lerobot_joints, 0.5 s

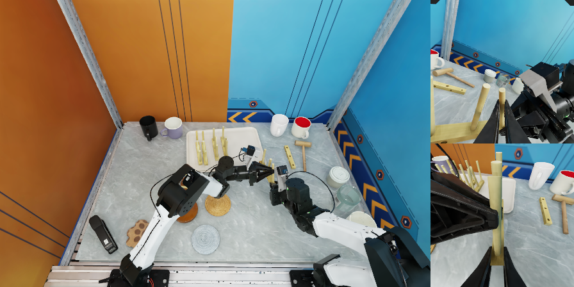R joints 23 73 21 19 7 4, 325 -185 88, 82 22 -52, 27 -96 1, 18. L joints -41 139 79 71 48 -32, 356 -167 142, 2 -99 12, -92 3 40, 8. Camera -129 51 874, 65 0 -76, 0 -100 0
{"right_j1.pos": 23.4, "right_j2.pos": 72.8, "right_j3.pos": 21.3, "right_j4.pos": 19.4, "right_j5.pos": 7.1, "right_j6.pos": 4.1, "right_grip.pos": 19, "left_j1.pos": -40.6, "left_j2.pos": 139.1, "left_j3.pos": 79.0, "left_j4.pos": 70.8, "left_j5.pos": 47.7, "left_j6.pos": -32.0, "left_grip.pos": 8}

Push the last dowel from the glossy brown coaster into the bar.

{"right_j1.pos": 23.7, "right_j2.pos": 72.8, "right_j3.pos": 21.1, "right_j4.pos": 19.9, "right_j5.pos": 8.0, "right_j6.pos": 4.3, "right_grip.pos": 0, "left_j1.pos": -41.9, "left_j2.pos": 135.2, "left_j3.pos": 77.3, "left_j4.pos": 62.3, "left_j5.pos": 47.7, "left_j6.pos": -15.5, "left_grip.pos": 0}
